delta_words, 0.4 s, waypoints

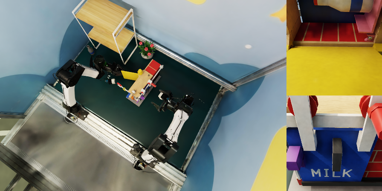R 95 832 167, -76 34 55, 58 -1 81, 91. L -130 899 361, 95 0 -32, -1 100 -2, 31. Camera 1007, 1 98 21, 100 -1 0

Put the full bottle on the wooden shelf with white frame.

R right 0 tipaway 0 open 1 L left 43 up 5 away 10 tipnear 14 ccw 1 tipleft 4 open 1
